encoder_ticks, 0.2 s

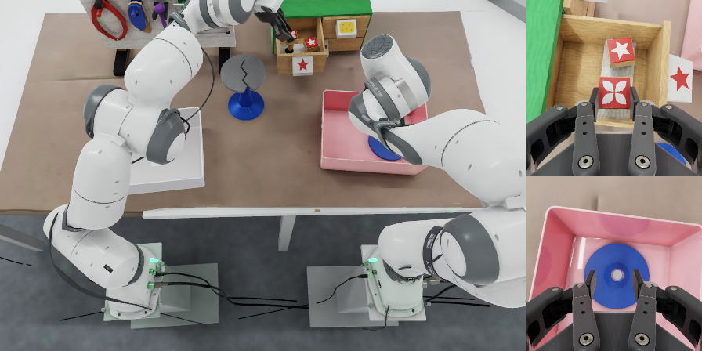R joints 2 -25 11 -147 -22 114 111, 383 -405 142, 1 -44 -90, -100 -5 1, 46. L joints -42 38 10 -65 -36 119 63, 659 -85 189, 6 -52 -85, -99 -15 2, 37. Camera -192 -12 1110, 38 1 -92, 0 -100 -1
2075,1767,2169,377,1796,3351,3315,46,1576,2478,2166,1303,1644,3400,2769,37

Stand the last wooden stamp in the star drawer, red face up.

2065,1768,2194,351,1741,3365,3355,46,1572,2467,2169,1286,1652,3406,2770,0
